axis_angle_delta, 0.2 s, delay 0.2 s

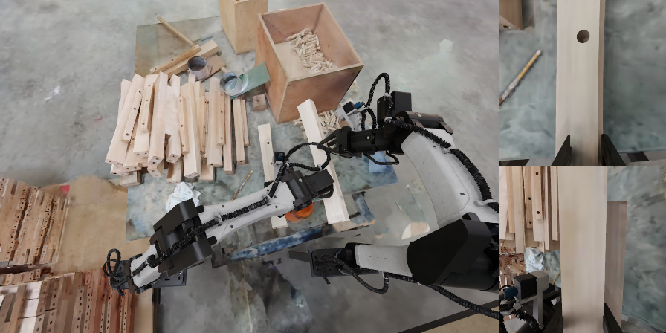R 321 -231 183, 25 66 -71, 5 -74 -67, 28. L 232 -99 71, 38 6 -92, 7 -100 -3, 24. Camera 57 12 735, 36 -4 -93, -5 -100 2

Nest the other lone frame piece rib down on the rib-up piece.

right position: -0.1 0.6 0.9; rotation: 0.91 -0.37 0.19 3.0; gripper: 0.0
left position: 1.1 1.8 0.7; rotation: 0.65 -0.74 0.19 7.1; gripper: 0.0
